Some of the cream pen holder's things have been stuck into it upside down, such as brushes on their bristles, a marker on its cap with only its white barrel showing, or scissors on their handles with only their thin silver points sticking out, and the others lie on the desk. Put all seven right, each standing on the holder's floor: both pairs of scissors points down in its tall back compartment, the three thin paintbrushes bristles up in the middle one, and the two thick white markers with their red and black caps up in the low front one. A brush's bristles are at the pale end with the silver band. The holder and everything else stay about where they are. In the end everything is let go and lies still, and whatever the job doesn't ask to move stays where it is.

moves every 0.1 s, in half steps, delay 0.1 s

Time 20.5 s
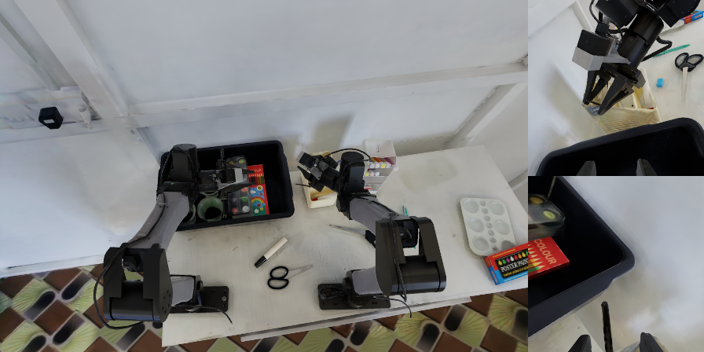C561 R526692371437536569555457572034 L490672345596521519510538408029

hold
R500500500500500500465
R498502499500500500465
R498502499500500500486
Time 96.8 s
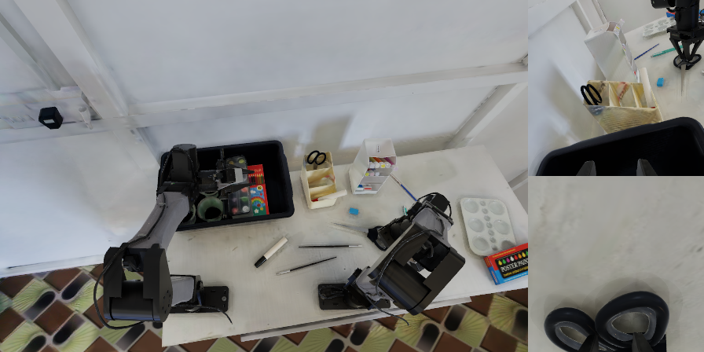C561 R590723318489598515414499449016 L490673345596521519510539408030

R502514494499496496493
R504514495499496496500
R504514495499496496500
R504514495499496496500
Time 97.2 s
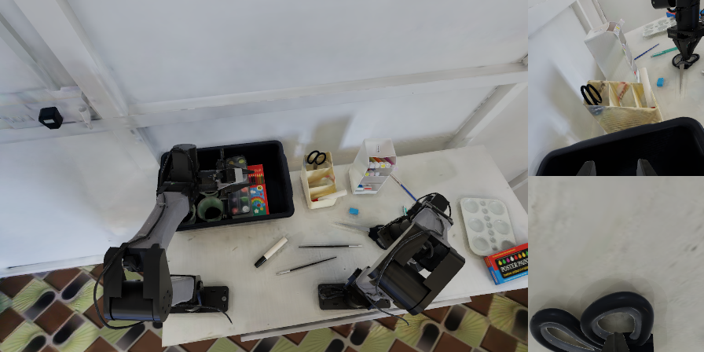C561 R590723318489598515414498449000 L490673345596521519510539408030

R504514495
R502514494
R502514494
R502514494
R502514494
R502514494
R502514494
R502514494
R502512494497498495540
R502510494497498495540
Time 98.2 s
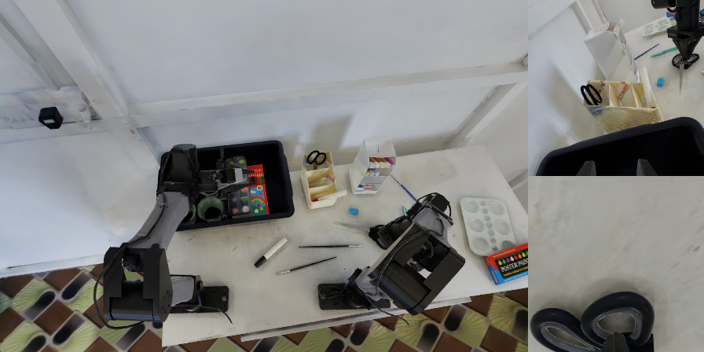C561 R590723319490598516414500448007 L490673345596521519510539408030

R497490491496498499540
R480472478492498506540
R478454478491498508540
R482434484494498504527
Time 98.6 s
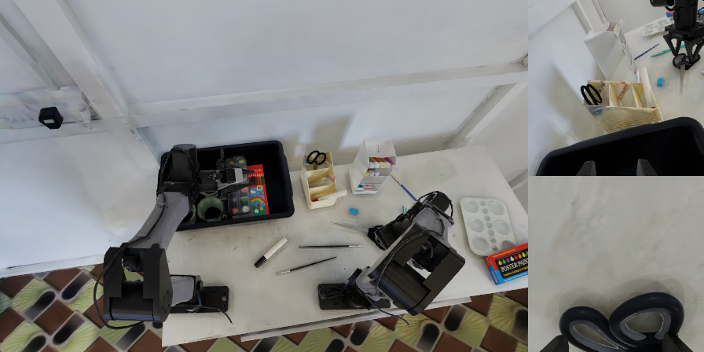C561 R592722319493598517414503448073 L490673345596521519510539408030

R489444490497498501511
R487464487
R482484484494498504500
R485488487494498504500
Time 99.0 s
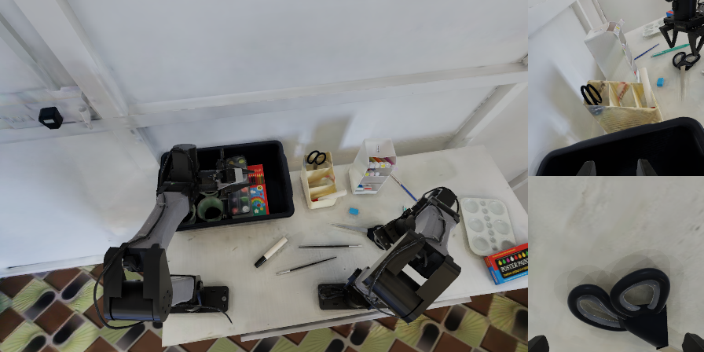C561 R592716319493598517414503448091 L490673345596521519510539408030

R489488490
R490488492
R493488496
R496490499
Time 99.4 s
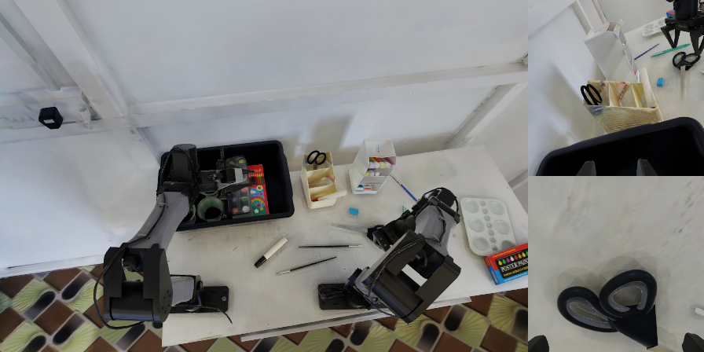C561 R591715318491598515414500448091 L490673345596521519510539408030

R498494499
hold
hold
hold
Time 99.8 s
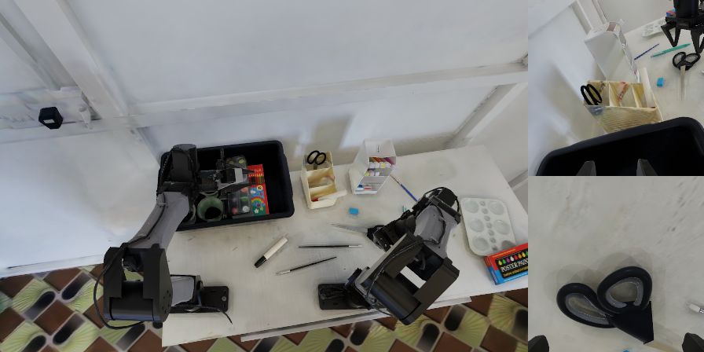C561 R591714317491599515414500448091 L490673345596521519510539408030

hold
R504514506500496500500
R509528511500494500500
R509528511502494501500
R510538514502494501500
R508540513503494499500
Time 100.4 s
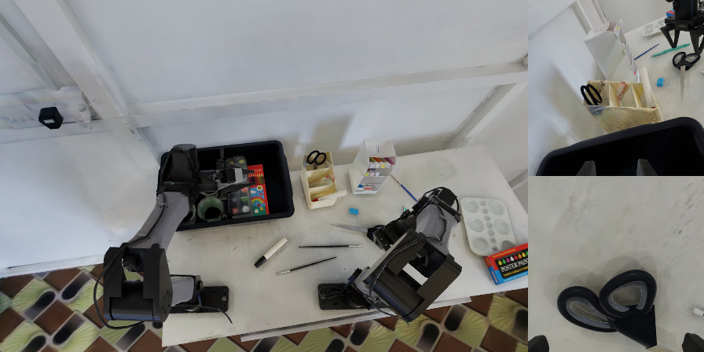C561 R591716318491599514415500447091 L490673345596521519510539408030

R504544512502494501500
R500544506
R497542503
R496540501
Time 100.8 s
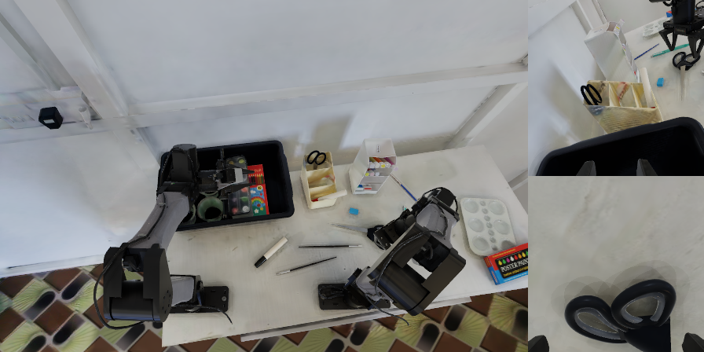C561 R593719320492598515416501445091 L490673345596521519510539408030

R496540501
R494542500
R494538500
R494532498
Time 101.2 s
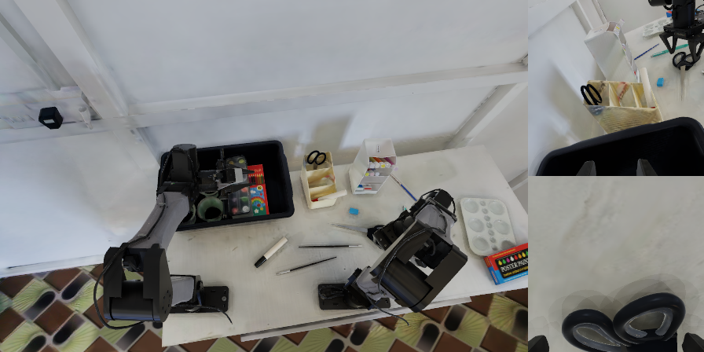C561 R593722320492598515416501445091 L490673345596521519510539408030

R494526500
R492524497
R491524497
R491524495
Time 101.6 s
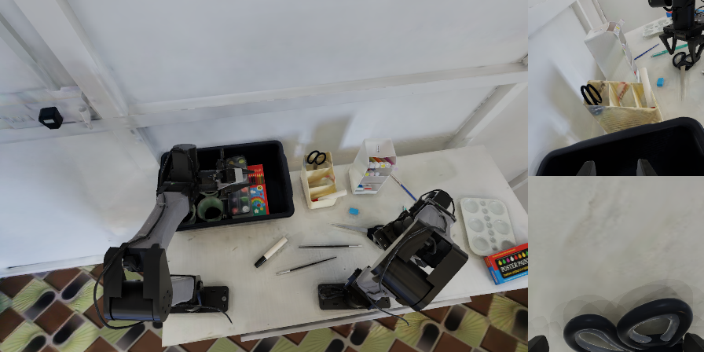C561 R593723320492598516416502445091 L490673345596521519510539408030

R491520497
R496510501
R499502504
R499500504
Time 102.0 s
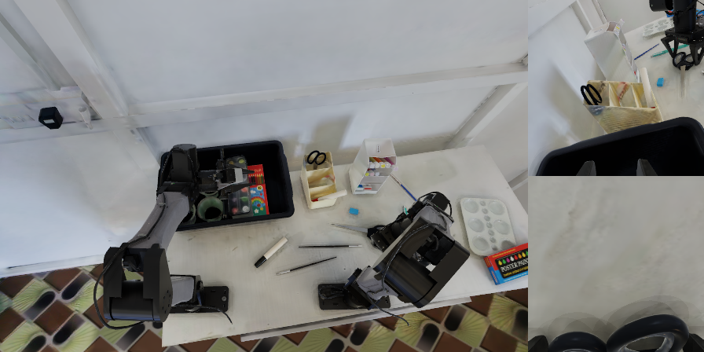C561 R592725319491599514417500445091 L490673345596521519510539408030

R499496504
R499496502500498500460
R499496504500498500460
R499496504500500500460
R499496504500500500460
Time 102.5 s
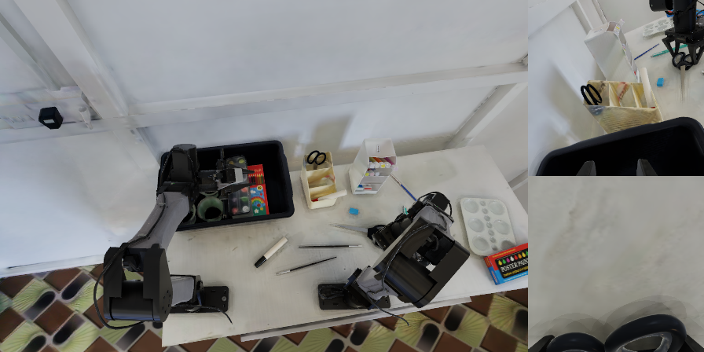C561 R592725319491599514417500445079 L490673345596521519510539408030

R499496504500500500460
R499496504
R499496504
R499496504
R499496504
R499496504
R499496504
R499496504
R499496504
R499486504
R499474504
R496442511506492496490
R494408519509484492490
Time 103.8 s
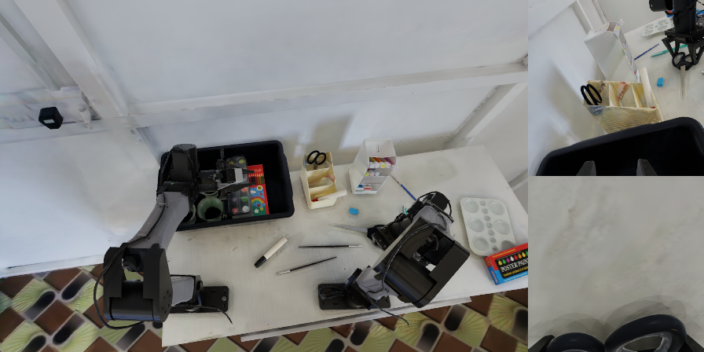C561 R592725319490599514417500444079 L490673345596521519510539408030

R489394532516472484490
R482402536519464481490
R469422530519460481490
R468432527520460479490
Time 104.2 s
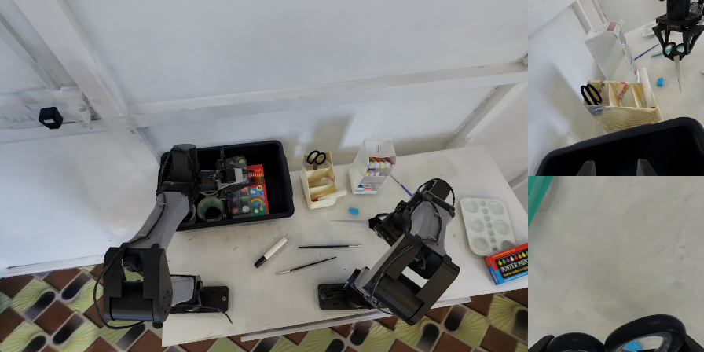C561 R590713325496598522427512433079 L490673345596521519510539408030

R470430532523458476490
R473430535523458474490
R473430535524458472490
R475430536524458472490
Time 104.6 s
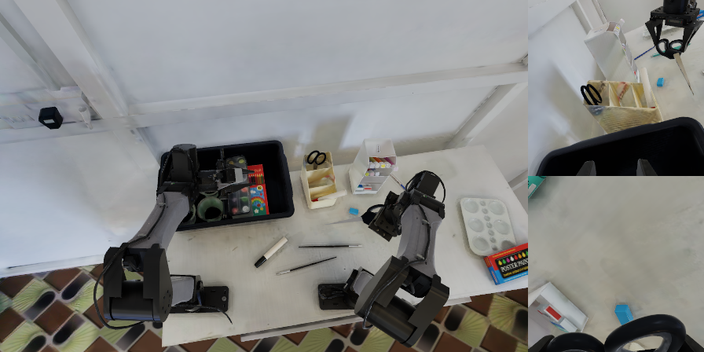C561 R584705329500595531445526421079 L490673345596521519510539408030

R476424539527458469490
R478420541530460468490
R477416543532460467490
R477412543532460467490
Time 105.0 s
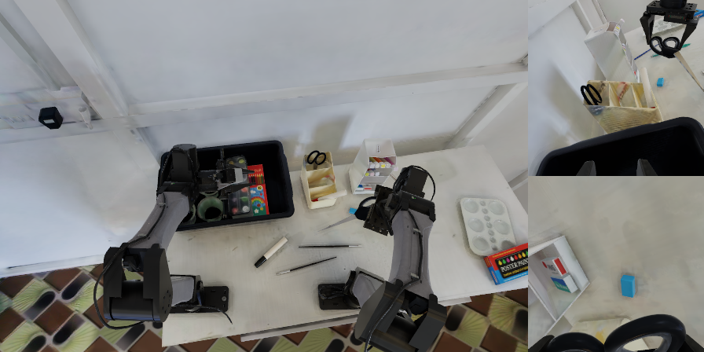C561 R577699333502592540468538413079 L490673345596521519510539408030

R479408550535460465490
R480404552535460465490
R479402556537462464490
R480398561542462463490
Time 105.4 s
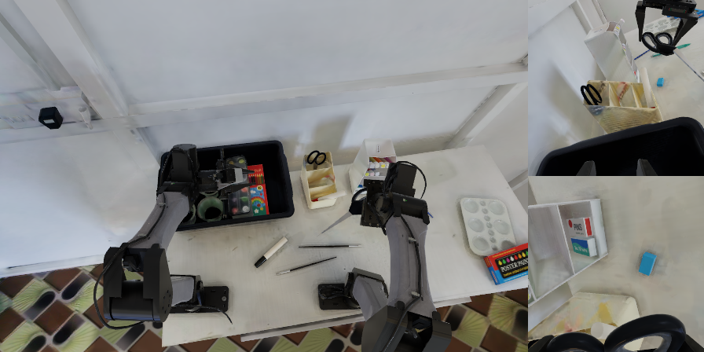C561 R571692337503587548493548413079 L490673345596521519510539408030

R477396562544462464490
R476392564546462465490
R474388565548462465490
R474386565549462466490
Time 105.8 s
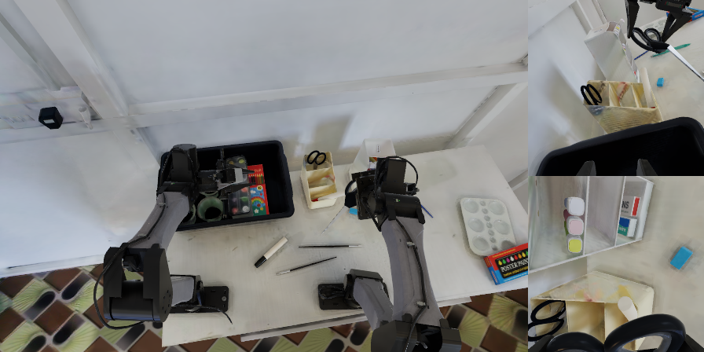C561 R565685342502582558519556420079 L490673345596521519510539408030

R470382564551462467490
R468378565553462467490
R463374566553460467490
R463372566555460468490
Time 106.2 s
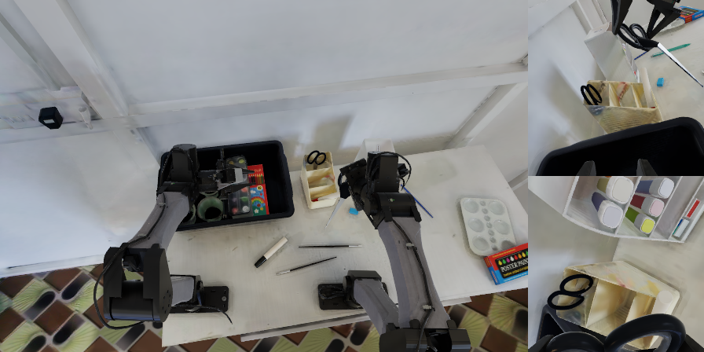C561 R559678348498574567544561434079 L490673345596521519510539408030

R461372565554462470490
R457376566554462470490
R452378566554462470490
R452378568554462470490
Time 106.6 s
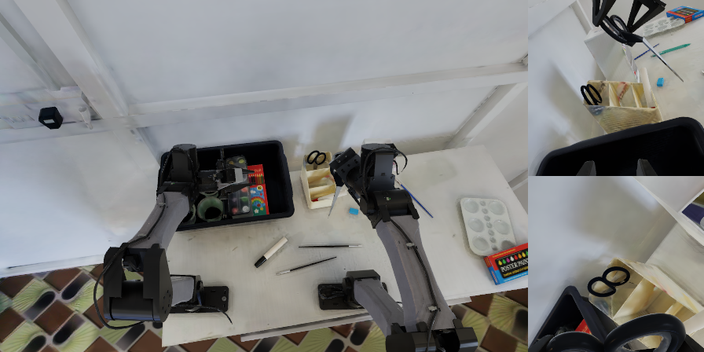C561 R552669354491564576564562455079 L490673345596521519510539408030

R449376569556462470490
R447374569558462471490
R443374569560462474490
R444376568557462475490
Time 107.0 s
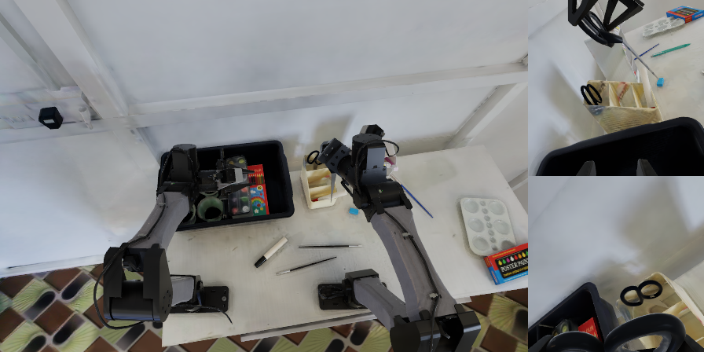C561 R544663362484556582580556478079 L490673345596521519510539408030

R456384555553472482490
R458388549549474485490
R461392542546476488490
R461396542543478491490
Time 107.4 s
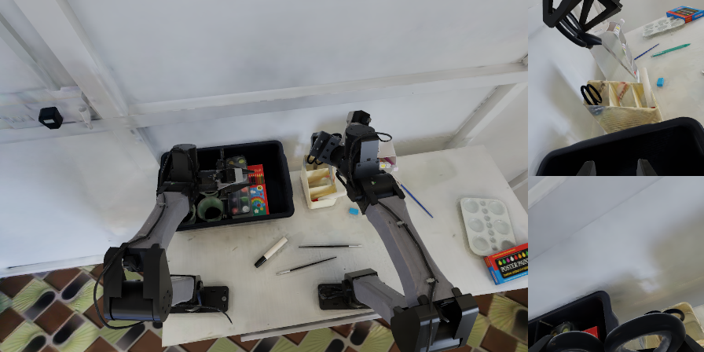C561 R539658368478549585588547495079 L490673345596521519510539408030

R464400538542480493490
R468402532539482496490
R473404529539484498490
R474404527538486500490
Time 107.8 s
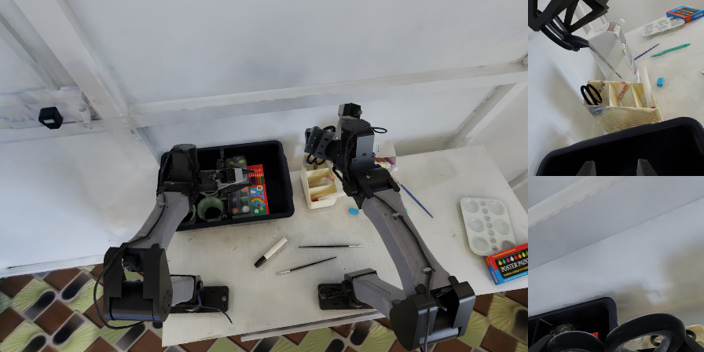C561 R535656372474545585591542505079 L490673345596521519510539408030

R474406527536486499490
R473406529536486499490
R474406527535488501490
R480410521533490503490
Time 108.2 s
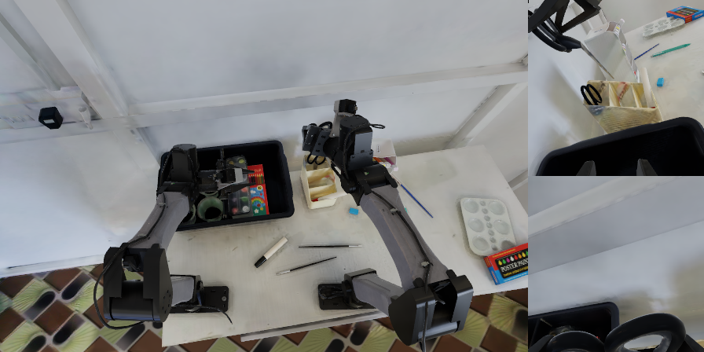C561 R533655374472543586592538511079 L490673345596521519510539408030

R484412516532492506490
R487412515530494506490
R487414515529496508490
R489414513529496508490
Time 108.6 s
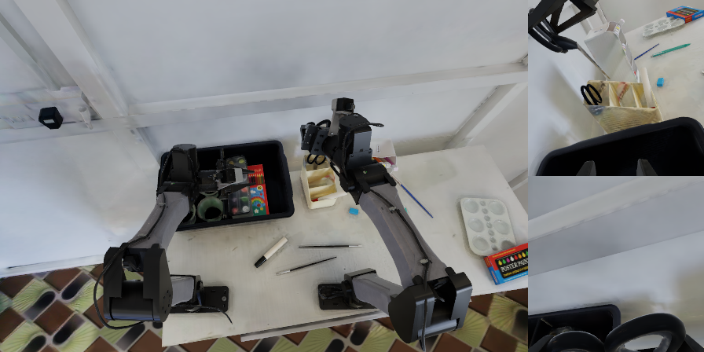C561 R532654375470542586592537514079 L490673345596521519510539408030

R490424511525496506490
R493446508520498504490
R497468503511498504490
R498484499506498502490
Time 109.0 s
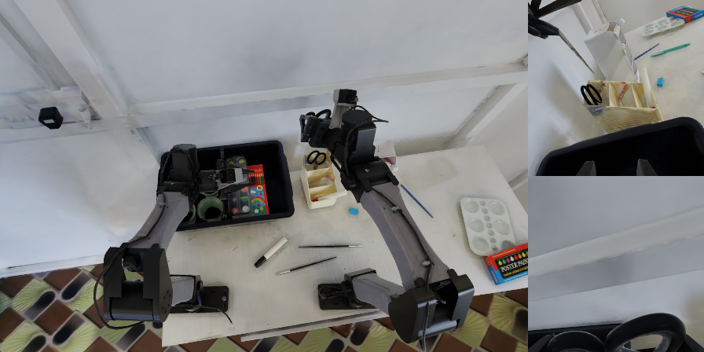C561 R531645376468532589591537519079 L490673345596521519510539408030

R501492498
R503496499
R503496499
R503496499
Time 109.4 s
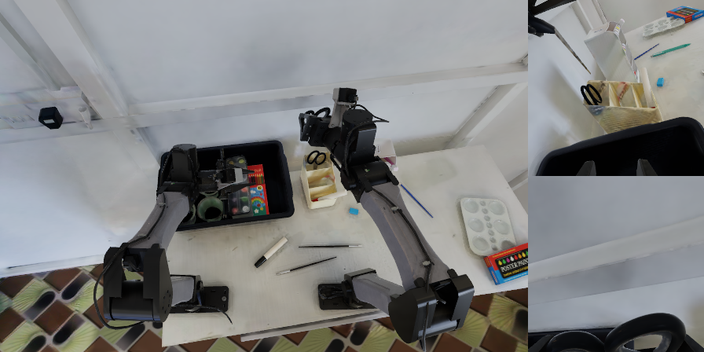C561 R530644377467531589590537521079 L490673345596521519510539408030

R503498499
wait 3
R503512497
R503524497
R501550496502502501490
R499582496504502501490
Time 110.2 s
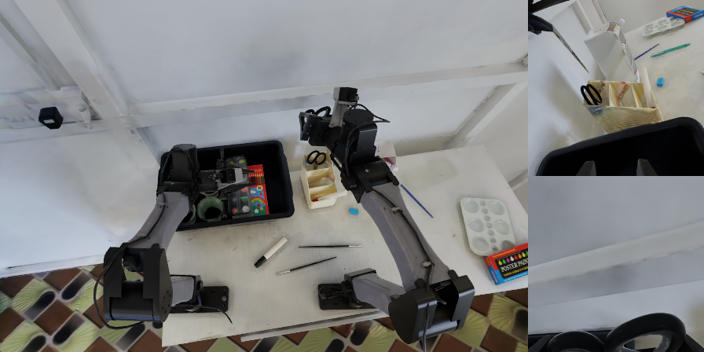C561 R530643376467529590590537521079 L490673345596521519510539408030

R501604498
R503602503
R503588505
R504586508
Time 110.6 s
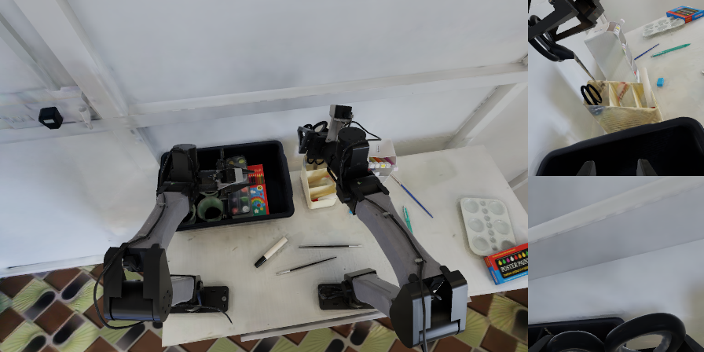C561 R530657375467529590590537521079 L490673345596521519510539408030

R506592508
R508596509
R504582508
R508572503
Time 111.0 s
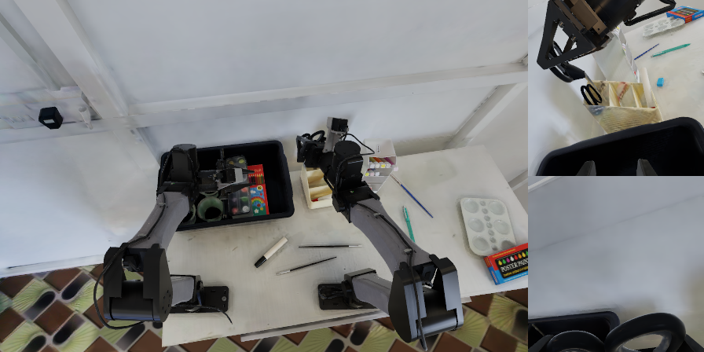C561 R530668376467527590590537522079 L490673345596521519510539408030

R508562501496500499490
R511564498492500497490
R512566496489500496490
R510566495489500496490
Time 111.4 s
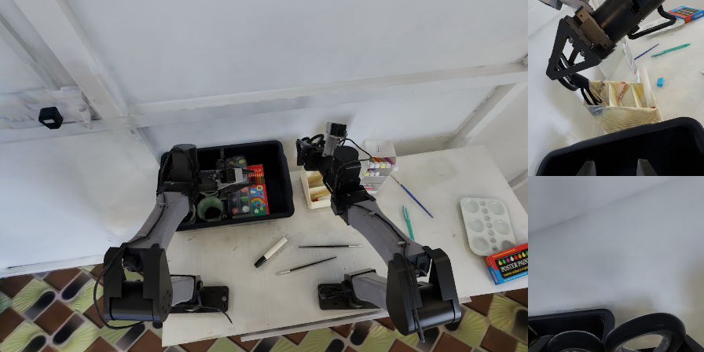C561 R531672376467525591590537523079 L490673345596521519510539408030

R509566492488500498490
R509568492488502498490
R511568493488502498490
R513566494488502498490
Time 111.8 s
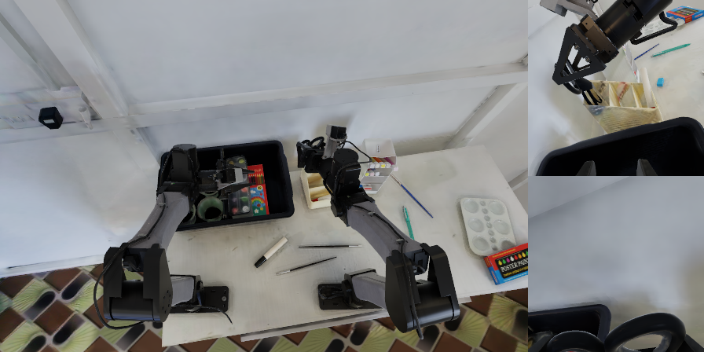C561 R531675376467526591590537523079 L490673345596521519510539408030

R513560494488502498490
R511554493488502498490
R507550492491500497490
R507550492491500497490
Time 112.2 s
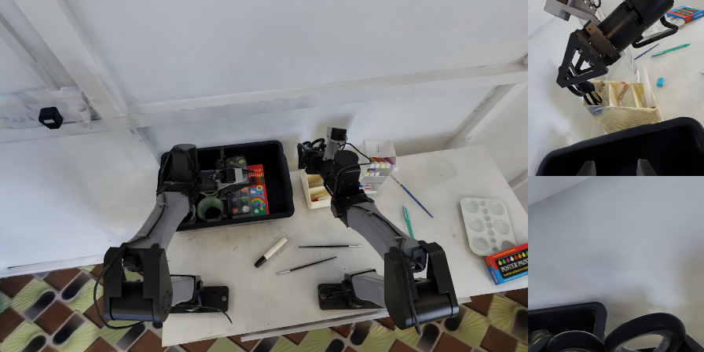C561 R532676376467526591590537522079 L490673345596521519510539408030

R507552492488500498490
R507552492488500498490
R506544494488502498490
R502526494492500497514
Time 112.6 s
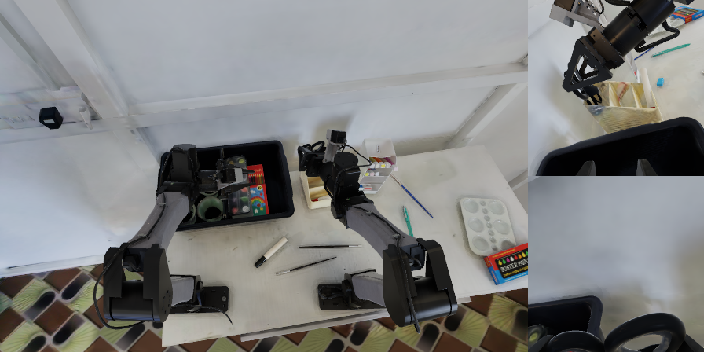C561 R533680376467529590590537521079 L490673345596521519510539408030

R501508498498500499513
R501504498498500499512
R501504498
R501506498
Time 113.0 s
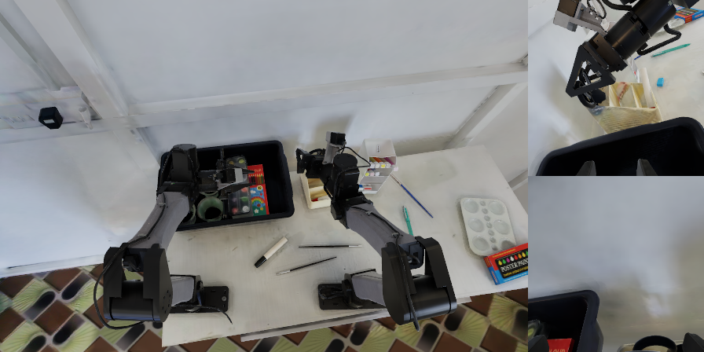C561 R533682375467530590591537521091 L490673345596521519510539408030

R501506498
R501506498
R501506498
R501506498
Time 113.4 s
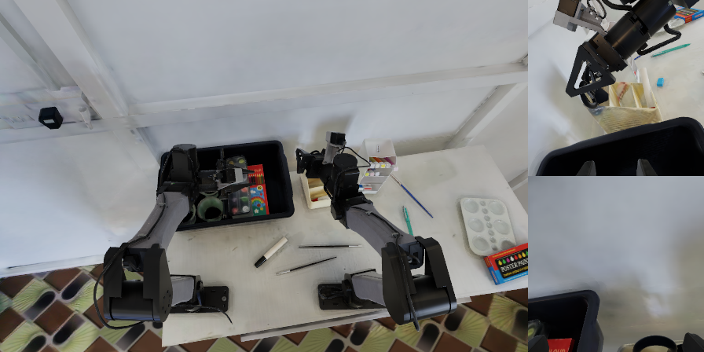C561 R533682375467530590590537521091 L490673345596521519510539408030

R501506498
R503506499
R503506499
R501506498
R501506498
R501506498
R501506498
R501506498
R501504498
R501504498
R501504498
R500504500
R500504500
R501504498
R501504498
R501504498
R500504500
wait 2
R500504500
hold
R500504500
R503500491
R506498483
R513492468
R518482458500502500500
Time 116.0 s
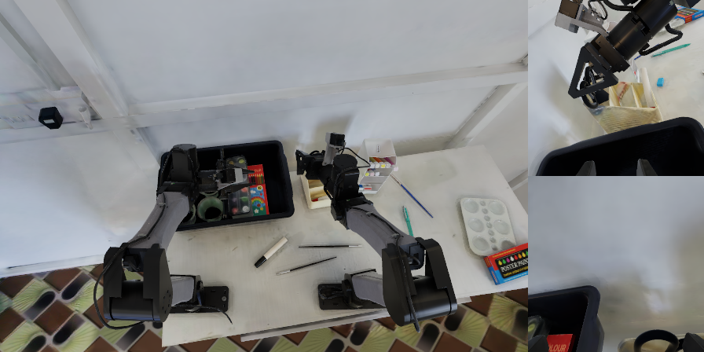C561 R532683374466532589590537521091 L490673345596521519510539408030

R527472452501506504500
R529464451502510507500
R532466449495518515500
R534468448490528524500
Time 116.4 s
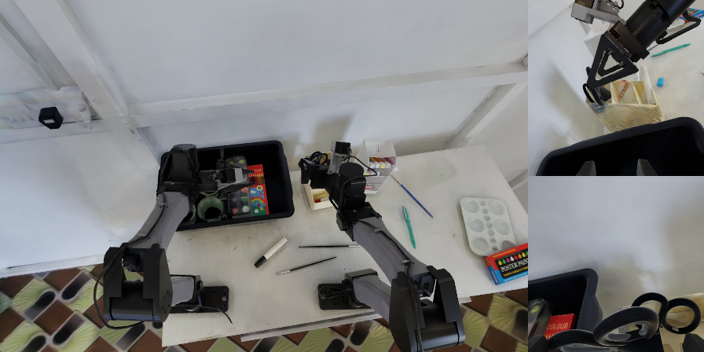C561 R536682365468535588591538518091 L490673345596521519510539408030

R537474453486536529500
R537482458483540532500
R539490460483542532460
R536492462483544532460
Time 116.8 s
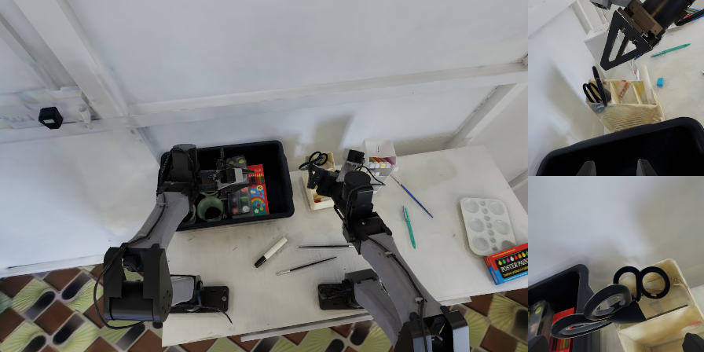C561 R541681357477541588588548500082 L490673345596521519510539408030

R538490462487546533472
R540490463489548532493
R544498464494550532500
R544508464496552530500
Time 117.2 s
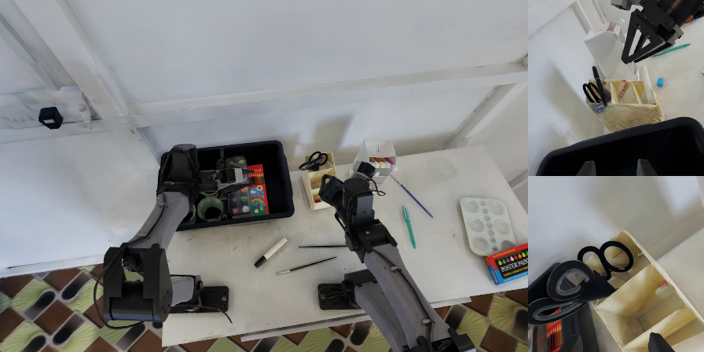C561 R546685350489550586579557477046 L490673345596521519510539408030

R542526470499548527500
R535536476502542524500
R530530487506534519500
R521514494511528516500
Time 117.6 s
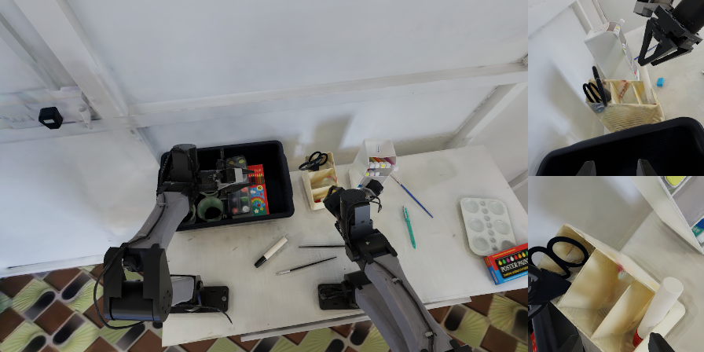C561 R552694343501557582566561457046 L490673345596521519510539408030

R515492505516524514500
R509482510519518513500
R506476513521516511500
R505474516523514512500
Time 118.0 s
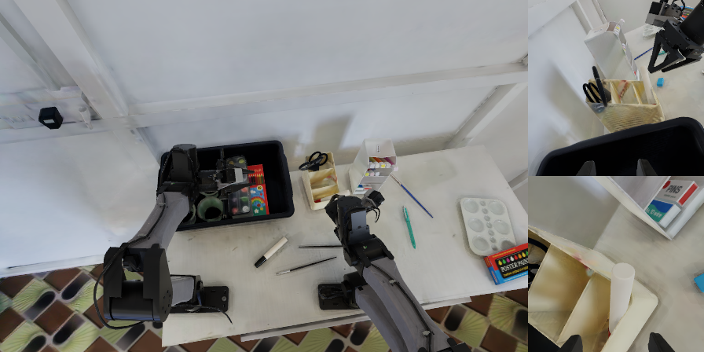C561 R555701340507560580560561449046 L490673345596521519510539408030

R504472518524512510500
R502470520524512510500
R502468520524512510500
R502466520524512510500
